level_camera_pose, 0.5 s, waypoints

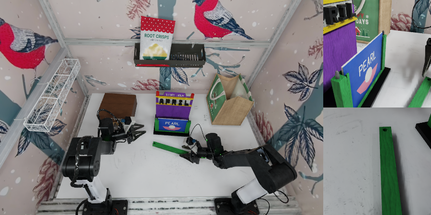R 136 860 391, -85 47 26, 31 4 95, 48. L -84 762 470, 94 10 32, 33 -3 -94, 35. Camera 919, 2 78 63, 100 -2 0
R534715348415547526531504595048 L479691367594510532533497406035

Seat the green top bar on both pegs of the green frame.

R530713354414541530533500594050 L479691367594510533533497406035
